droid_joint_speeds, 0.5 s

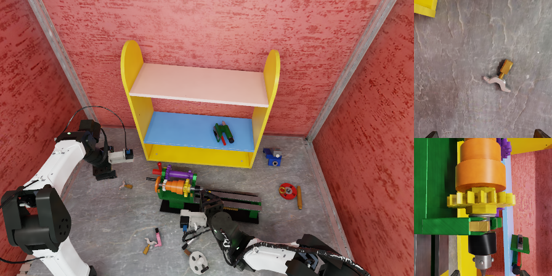R joints 54 88 26 48 26 -75, 296 -27 154, 87 45 -22, 26 -3 97, 46. L joints 8 105 91 -62 10 80, 398 331 152, 25 -14 -96, -93 -30 -20, 72. Camera -60 -33 882, 66 0 -75, 4 -100 3

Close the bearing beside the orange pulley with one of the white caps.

[0.00, 0.00, 0.00, 0.00, 0.00, 0.00, 0.51, -0.06, 0.27, 0.24, -0.14, -0.23, 0.33, 0.23]
